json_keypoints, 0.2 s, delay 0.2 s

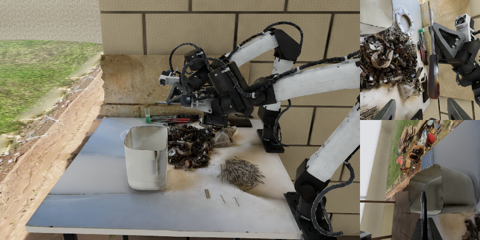R 399 -88 216, 67 65 -36, 5 -52 -86, 7. L 281 15 225, 43 -80 -42, -9 -50 86, 62. Camera 316 879 546, 4 -92 -38, -100 -5 0
{"right": {"points": [318.3, -166.1, 258.9, 397.9, -80.8, 227.6, 399.2, -94.6, 204.7]}, "left": {"points": [229.3, 110.8, 275.4, 277.1, -5.7, 260.6, 284.3, 35.0, 189.9]}}

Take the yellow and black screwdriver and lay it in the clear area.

{"right": {"points": [312.9, -151.3, 270.5, 393.7, -65.1, 247.3, 395.4, -73.8, 229.4]}, "left": {"points": [228.8, 101.5, 275.1, 273.9, -16.7, 270.6, 284.7, 17.8, 198.3]}}
